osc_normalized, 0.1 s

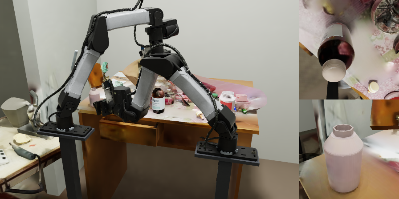R 214 238 46, 63 77 -11, 78 -63 3, 85. L 280 -6 188, 5 -11 -99, 81 -58 11, 65. Camera -869 -266 549, 89 24 -39, 26 -97 0

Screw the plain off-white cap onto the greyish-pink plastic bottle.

[-0.001, 0.004, -0.014, 0.002, 0.001, -0.003, -0.83, -0.008, -0.009, -0.006, 0.006, 0.003, 0.008, -0.38]
